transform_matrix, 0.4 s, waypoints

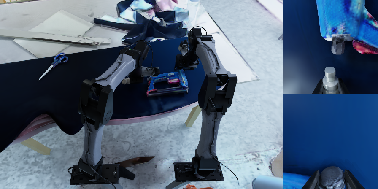R 494 -194 127, 26 23 -94, 10 -97 -21, 44. L 438 37 120, 32 -4 -95, -95 -7 -32, 23. Camera -118 22 831, 54 -1 -84, -2 -100 0
right matrix: 0.961 0.095 0.261 0.494 0.034 -0.973 0.228 -0.194 0.276 -0.210 -0.938 0.127; gripper: 0.044
left matrix: 0.051 -0.946 0.319 0.438 -0.997 -0.067 -0.038 0.037 0.057 -0.316 -0.947 0.120; gripper: 0.023

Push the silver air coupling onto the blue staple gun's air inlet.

right matrix: 0.957 0.097 0.274 0.494 0.035 -0.974 0.225 -0.194 0.289 -0.205 -0.935 0.127; gripper: 0.028
left matrix: 0.059 -0.947 0.316 0.434 -0.996 -0.075 -0.039 0.035 0.060 -0.312 -0.948 0.116; gripper: 0.007
